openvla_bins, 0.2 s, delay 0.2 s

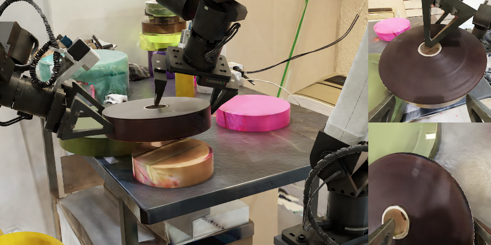R 1 -33 868, -27 76 59, 96 13 26, 94. L -137 -7 842, 90 30 33, 24 29 -93, 94. Camera 350, -3 -95 -32

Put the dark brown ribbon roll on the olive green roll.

119 126 142 126 111 124 255 119 126 141 127 115 125 255
